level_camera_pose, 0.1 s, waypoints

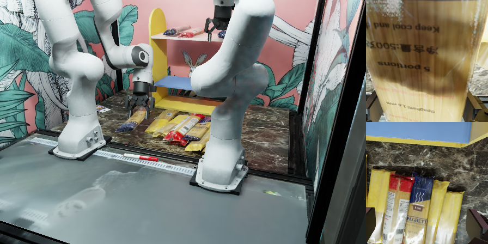R 168 189 1299, -2 99 10, 95 5 -30, 85. L -201 508 1185, -8 88 -47, 96 -6 -26, 70. Camera 598, 0 41 91, 100 0 0
R542547575498599510595505470085 L450627546492588453596494474070

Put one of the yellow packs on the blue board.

R542547575497599511595506469085 L451623549481588457587495451031
